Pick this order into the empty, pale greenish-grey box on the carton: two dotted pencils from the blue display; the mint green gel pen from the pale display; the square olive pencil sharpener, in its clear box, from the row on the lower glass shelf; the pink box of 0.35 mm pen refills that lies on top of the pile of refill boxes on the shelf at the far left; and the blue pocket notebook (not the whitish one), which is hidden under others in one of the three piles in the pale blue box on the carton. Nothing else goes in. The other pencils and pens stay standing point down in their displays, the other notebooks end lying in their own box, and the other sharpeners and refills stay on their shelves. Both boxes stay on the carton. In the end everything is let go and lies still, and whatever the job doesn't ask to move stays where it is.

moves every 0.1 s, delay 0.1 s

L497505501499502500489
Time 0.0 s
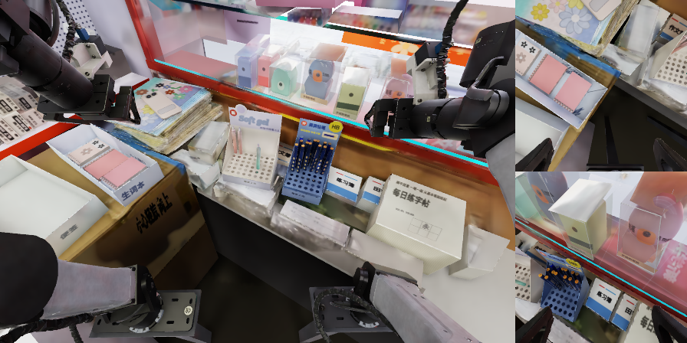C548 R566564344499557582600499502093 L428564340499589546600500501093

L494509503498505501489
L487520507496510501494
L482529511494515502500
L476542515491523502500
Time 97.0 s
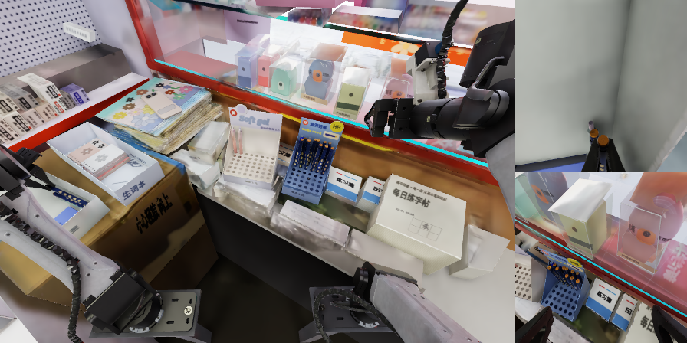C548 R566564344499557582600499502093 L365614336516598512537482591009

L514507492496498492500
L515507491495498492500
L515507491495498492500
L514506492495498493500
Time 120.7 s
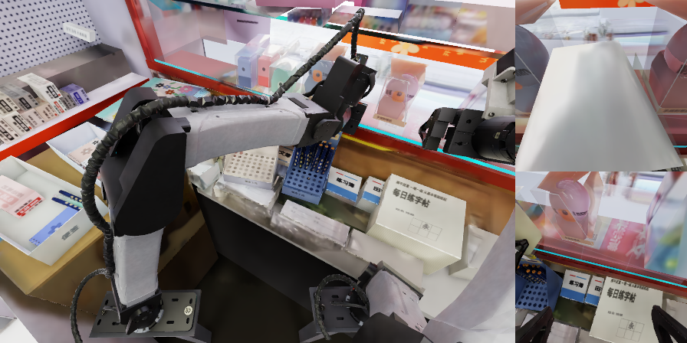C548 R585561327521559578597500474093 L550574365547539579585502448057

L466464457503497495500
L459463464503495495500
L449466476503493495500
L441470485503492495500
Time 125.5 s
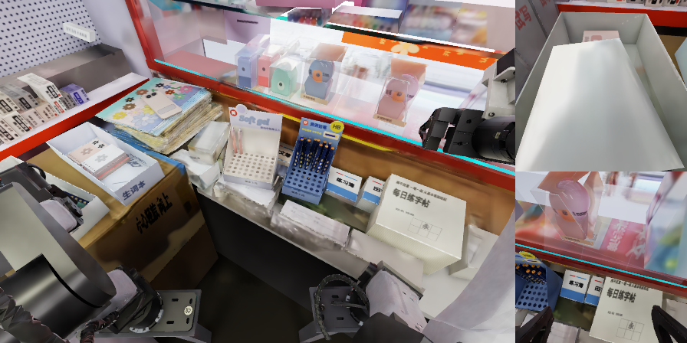C548 R585561327521559578597500474093 L368612319422551536541499591058

hold
hold
hold
hold
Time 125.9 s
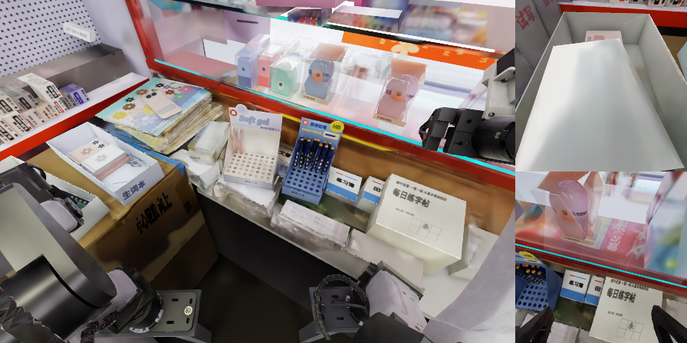C548 R585561327521559578597500474093 L367612318421551535540499592058

hold
hold
L500499501500501500514
L500499501500501501513
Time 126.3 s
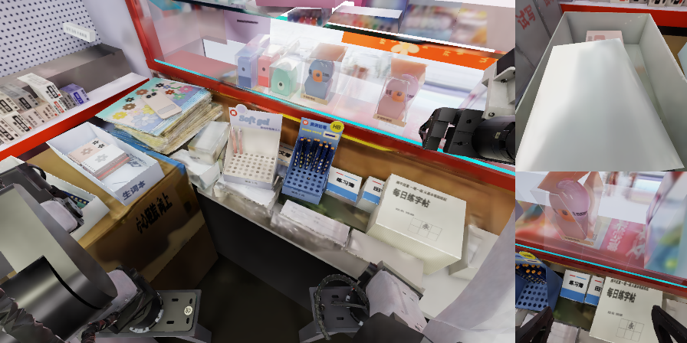C548 R585561327521559578597500474093 L368612318421551535540499592061

L500499502500501500509
hold
L501502501
L501502501
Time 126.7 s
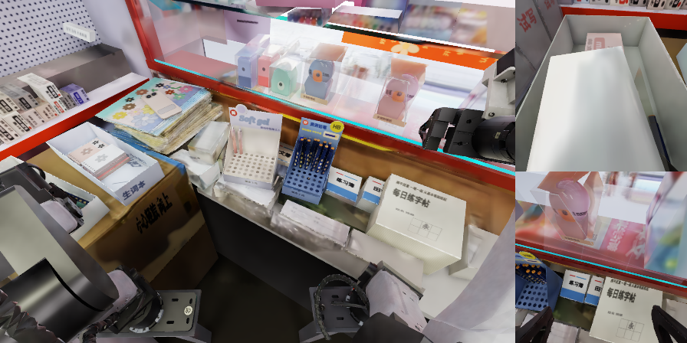C548 R585561327521559578597500474093 L367611318421550535540499592070

L504496500
L507491498
L512481495
L516473494
L519466493498500498500
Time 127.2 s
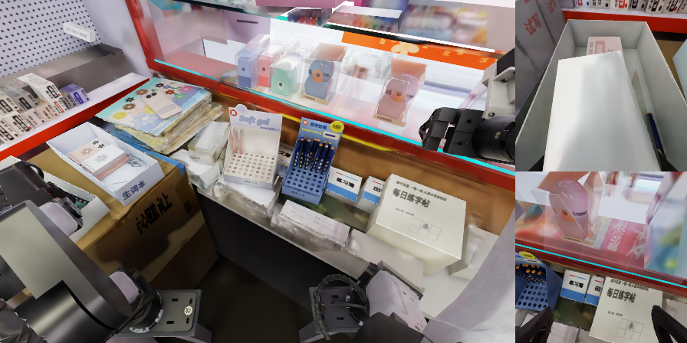C548 R585561327521559578597500474093 L370605317420548536541499591070

L521464491497499495500
L521461488495498492500
L522460486493498489500
L521464485492498488500
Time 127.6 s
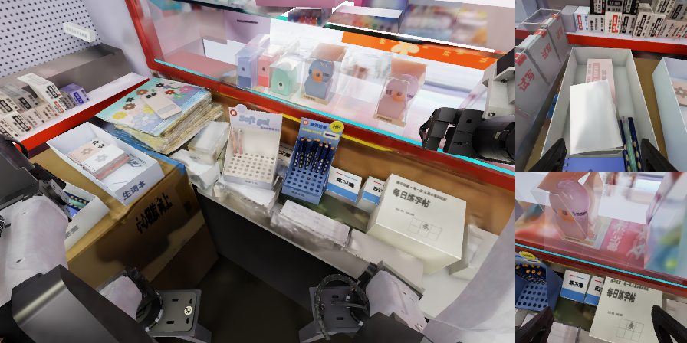C548 R585561327521559578597500474093 L375587317420547538541497591070

L521471484491499488500
L519486485491499488500
L517494487492499489500
L512503491493499492500
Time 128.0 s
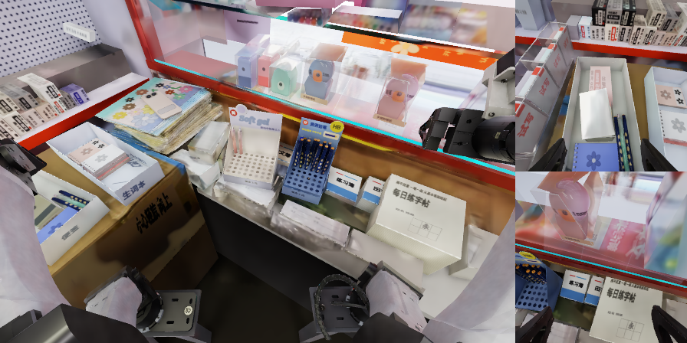C548 R585561327521559578597500474093 L379575314423553536541498591070

L508506493495499494500
L505507495496499496500
L503504496498499497500
L502501497
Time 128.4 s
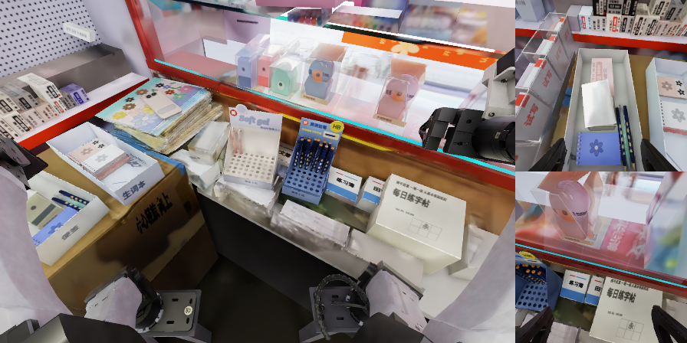C548 R585561327521559578597500474093 L381576313425557534541499591070

L502500498
hold
hold
hold
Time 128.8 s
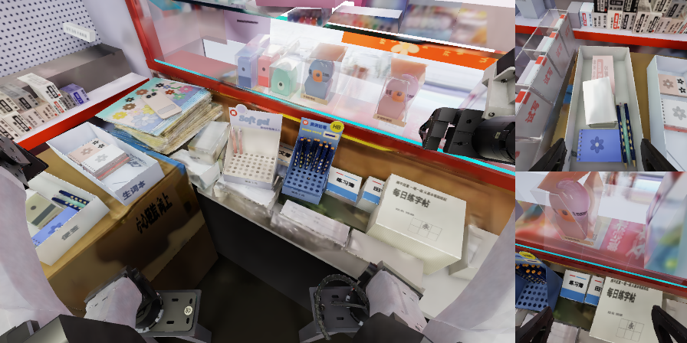C548 R585561327521559578597500474093 L381576312426558533540499592070

hold
hold
hold
hold
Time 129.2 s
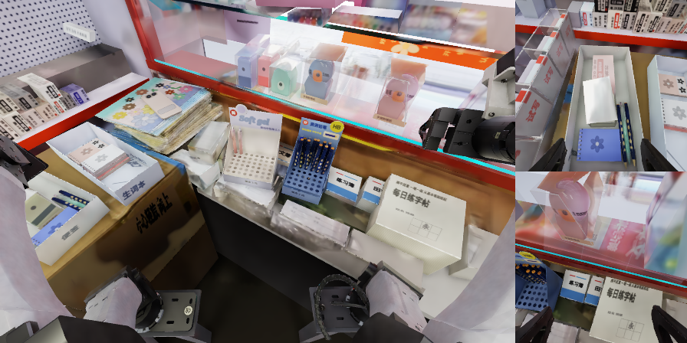C548 R585561327521559578597500474093 L381576312426558533540499592070

hold
hold
hold
hold
